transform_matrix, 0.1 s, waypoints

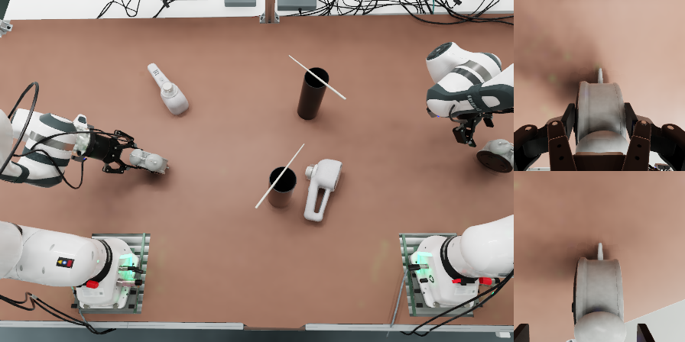R 374 -681 120, -45 -64 -62, 70 -68 20, 84. L 332 457 72, 1 -59 -81, 93 -28 22, 60. Camera -41 36 1041, 32 1 -95, -1 -100 -2
right matrix: 0.555 0.701 -0.449 0.374 0.345 -0.685 -0.642 -0.681 -0.757 0.201 -0.622 0.120; gripper: 0.084
left matrix: 0.359 0.933 0.013 0.332 0.754 -0.282 -0.593 0.457 -0.550 0.223 -0.805 0.072; gripper: 0.060

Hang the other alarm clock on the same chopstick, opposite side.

right matrix: 0.541 0.743 -0.394 0.380 0.389 -0.636 -0.666 -0.685 -0.746 0.207 -0.633 0.112
left matrix: 0.366 0.930 0.012 0.332 0.749 -0.287 -0.596 0.457 -0.551 0.228 -0.803 0.072; gripper: 0.019
